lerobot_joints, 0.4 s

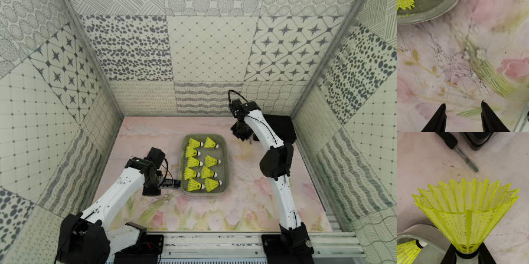R joints 20 142 147 -90 11 63, 472 -172 121, 12 -15 -98, -70 -72 2, 24. L joints -18 69 51 -65 -3 72, 200 248 108, 11 0 -99, -99 1 -11, 41. Camera -106 62 878, 63 0 -77, 0 -100 0
{"right_j1.pos": 19.5, "right_j2.pos": 142.0, "right_j3.pos": 147.2, "right_j4.pos": -90.0, "right_j5.pos": 10.7, "right_j6.pos": 63.3, "right_grip.pos": 27, "left_j1.pos": -18.5, "left_j2.pos": 69.2, "left_j3.pos": 51.5, "left_j4.pos": -65.4, "left_j5.pos": -2.6, "left_j6.pos": 72.1, "left_grip.pos": 45}

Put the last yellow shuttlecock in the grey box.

{"right_j1.pos": 21.3, "right_j2.pos": 143.0, "right_j3.pos": 149.4, "right_j4.pos": -90.2, "right_j5.pos": 4.9, "right_j6.pos": 40.5, "right_grip.pos": 21, "left_j1.pos": -18.5, "left_j2.pos": 69.2, "left_j3.pos": 51.5, "left_j4.pos": -65.4, "left_j5.pos": -2.6, "left_j6.pos": 72.1, "left_grip.pos": 45}
